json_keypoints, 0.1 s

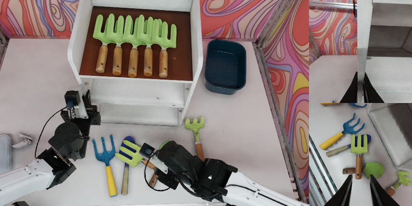R 162 -83 111, 36 42 -83, 86 -49 12, 38. L 350 140 209, 100 -5 -5, -5 -100 0, 12. Camera -18 -29 867, 46 -5 -89, -2 -100 5
{"right": {"points": [119.1, -133.4, 211.0, 137.1, -68.9, 107.3, 187.0, -97.5, 114.4]}, "left": {"points": [230.8, 146.5, 215.0, 349.7, 124.4, 209.0, 351.3, 156.5, 209.0]}}

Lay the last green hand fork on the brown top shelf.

{"right": {"points": [118.8, -133.3, 208.7, 136.3, -68.9, 104.7, 187.4, -98.0, 112.2]}, "left": {"points": [230.9, 145.4, 215.7, 349.8, 124.4, 209.8, 351.4, 152.3, 209.8]}}
